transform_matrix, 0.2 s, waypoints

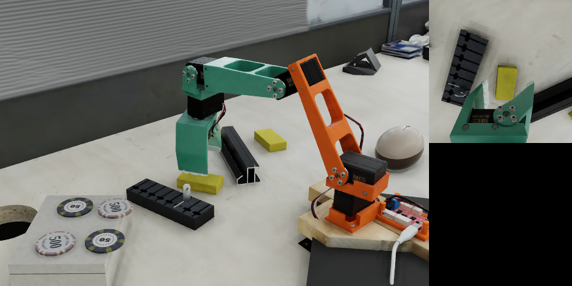R 193 -92 43, 5 -5 -100, -2 -100 5, 47. Camera 20 499 352, 22 -88 -42, -97 -24 -1
matrix: 0.998 -0.018 0.054 0.193 -0.015 -0.999 -0.047 -0.092 0.055 0.046 -0.997 0.043; gripper: 0.047

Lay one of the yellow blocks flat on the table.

matrix: 0.998 -0.050 0.028 0.193 -0.049 -0.998 -0.034 -0.096 0.030 0.033 -0.999 0.038; gripper: 0.046
